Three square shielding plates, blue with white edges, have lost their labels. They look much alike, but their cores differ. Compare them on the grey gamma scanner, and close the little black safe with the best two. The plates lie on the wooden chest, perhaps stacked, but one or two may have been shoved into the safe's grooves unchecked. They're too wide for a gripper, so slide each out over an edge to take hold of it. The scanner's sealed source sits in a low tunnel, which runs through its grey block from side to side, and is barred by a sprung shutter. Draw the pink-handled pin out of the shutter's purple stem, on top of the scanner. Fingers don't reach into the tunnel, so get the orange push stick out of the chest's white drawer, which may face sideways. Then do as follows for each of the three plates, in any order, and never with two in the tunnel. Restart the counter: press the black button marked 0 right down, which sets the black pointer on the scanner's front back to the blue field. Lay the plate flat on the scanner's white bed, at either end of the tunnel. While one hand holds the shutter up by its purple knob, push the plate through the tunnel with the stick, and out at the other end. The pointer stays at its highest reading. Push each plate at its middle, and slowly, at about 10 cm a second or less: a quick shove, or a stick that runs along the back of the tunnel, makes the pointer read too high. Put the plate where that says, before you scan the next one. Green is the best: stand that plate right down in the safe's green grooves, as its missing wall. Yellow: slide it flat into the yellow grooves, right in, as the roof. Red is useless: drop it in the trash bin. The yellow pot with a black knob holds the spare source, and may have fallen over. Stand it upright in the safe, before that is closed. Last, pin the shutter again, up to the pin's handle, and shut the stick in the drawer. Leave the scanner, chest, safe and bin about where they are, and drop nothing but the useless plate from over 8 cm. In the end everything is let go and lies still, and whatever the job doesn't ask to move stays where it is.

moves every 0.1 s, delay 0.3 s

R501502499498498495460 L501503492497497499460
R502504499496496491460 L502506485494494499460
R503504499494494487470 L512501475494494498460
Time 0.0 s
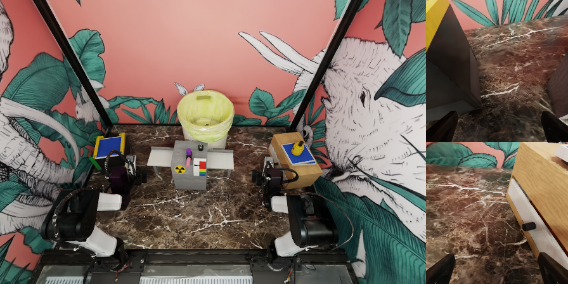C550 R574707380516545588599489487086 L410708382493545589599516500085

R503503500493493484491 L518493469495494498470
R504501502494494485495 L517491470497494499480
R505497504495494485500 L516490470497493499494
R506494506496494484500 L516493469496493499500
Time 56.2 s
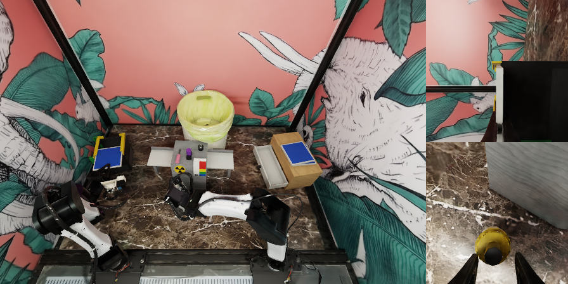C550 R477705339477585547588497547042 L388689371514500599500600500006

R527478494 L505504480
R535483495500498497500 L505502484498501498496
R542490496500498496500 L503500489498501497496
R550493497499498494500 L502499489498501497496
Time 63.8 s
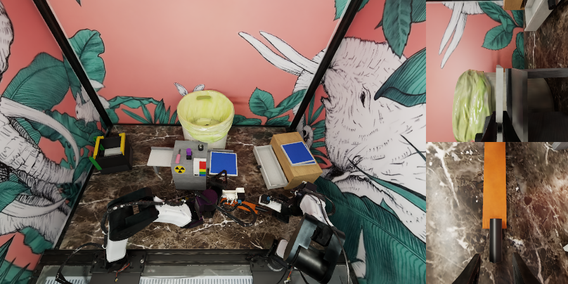C550 R568713333450582528531487594037 L519680362539503592496600498006

L502503506502500496496
L502504505502500497496
L501504505502500497496
L501502505502500497496
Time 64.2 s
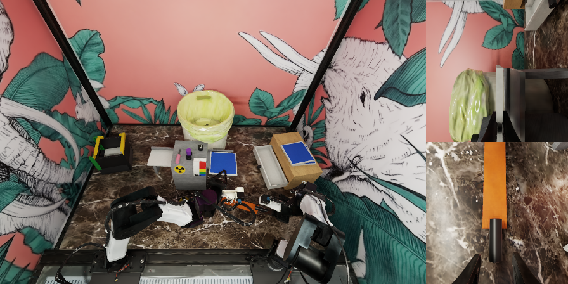C550 R568713333450582528531487594037 L519682363539503592497600499006

L501500505502500497496
L501499504502500497496
L501499503502501498496
L502500503
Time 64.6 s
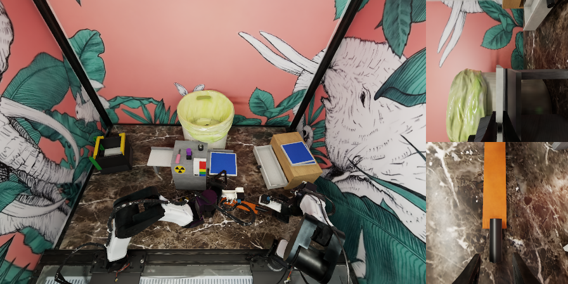C550 R568713333450582528531487594037 L519683364539502592497600499006

L501501503
L501501503
hold
L501498500
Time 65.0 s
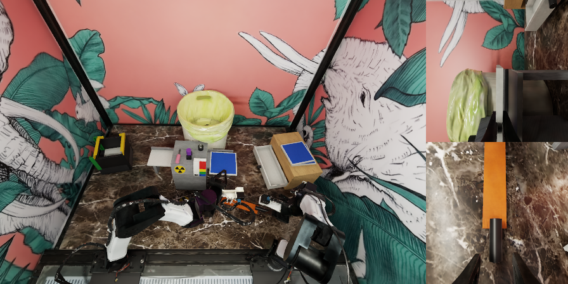C550 R568713333450582528531487594037 L519683364539501592498600499006

L501497500
L501498500
hold
hold
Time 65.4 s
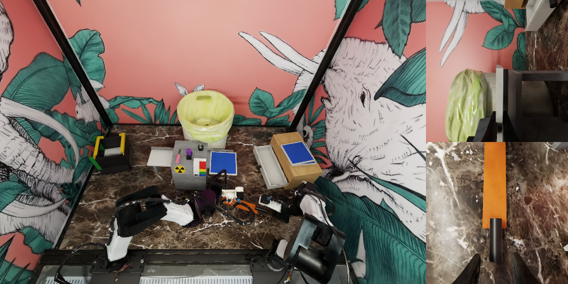C550 R568713333450582528531487594037 L519683364539500592499600500006

hold
R500504503500501499500 L500500501
R499507506501502499500 L500501501500499499496
R495513507 L500505503
R491517505 L499507504
R492516504 L499506504
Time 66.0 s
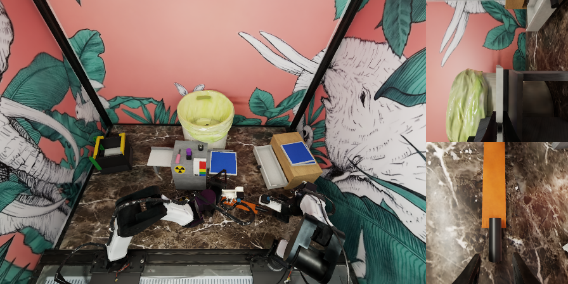C550 R568713334451582529531485594037 L519683364540500592499600500006

R493514504 L498503504
R494513504 L498501504
R493512503498501501500 L498502504
R494512502 L498504504
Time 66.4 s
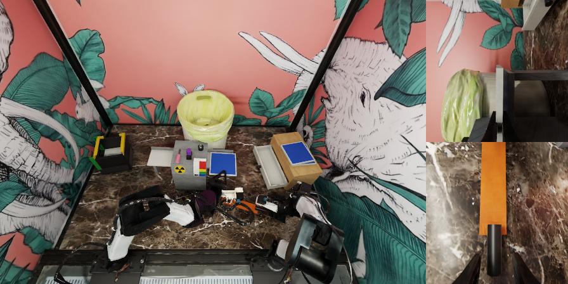C550 R565717335451582530531484594037 L519686365539501592498600500006

R495510501 L499503503
R497508500 L497503503
R498505499 L496503503
R498504499 L495503503
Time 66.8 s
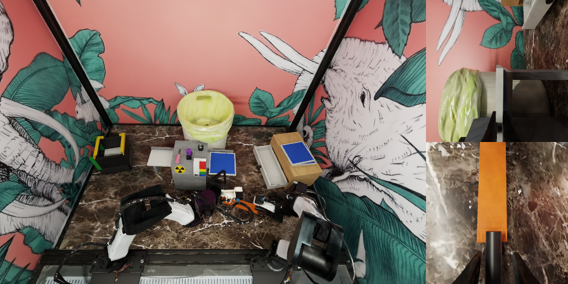C550 R564720336451582529531485594037 L518687366539500592499600500006

R498504498 L496504502
R497504498 L497505501
R498504498 L497505499
R498503498 L498505499
